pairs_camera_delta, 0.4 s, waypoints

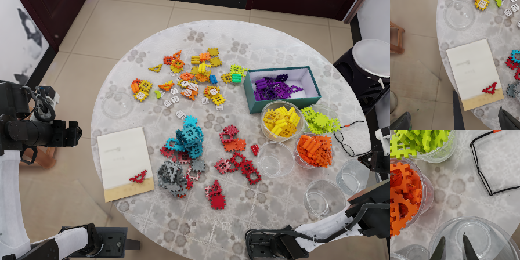R 584 101 841, -21 -3 98, 97 11 21, 16. L -368 7 672, 0 -1 100, 100 1 0, 92. Camera 927, 2 -44 -90

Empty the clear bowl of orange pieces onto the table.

R: position x=-40 y=-55 z=+39 rotation rx=+5.2 ry=-6.1 rz=-18.8 grip=-1 | L: rotation rx=+0.1 ry=+0.0 rz=+0.0
